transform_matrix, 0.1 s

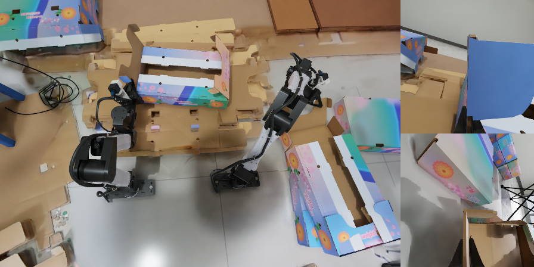R 284 -625 137, -44 -78 -45, -62 -10 78, 5. L 399 185 225, 99 -10 13, -14 -94 30, 3. Camera -151 -29 1017, 36 -6 -93, -8 -100 3
right matrix: 0.652 -0.618 -0.440 0.284 -0.620 -0.099 -0.779 -0.625 0.438 0.780 -0.448 0.137; gripper: 0.005
left matrix: -0.089 -0.136 0.987 0.399 0.314 -0.944 -0.102 0.185 0.945 0.301 0.127 0.225; gripper: 0.003

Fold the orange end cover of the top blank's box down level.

right matrix: 0.652 -0.618 -0.440 0.284 -0.619 -0.099 -0.779 -0.625 0.438 0.780 -0.447 0.137; gripper: 0.000
left matrix: -0.089 -0.127 0.988 0.399 0.311 -0.946 -0.094 0.187 0.946 0.299 0.124 0.229; gripper: 0.000
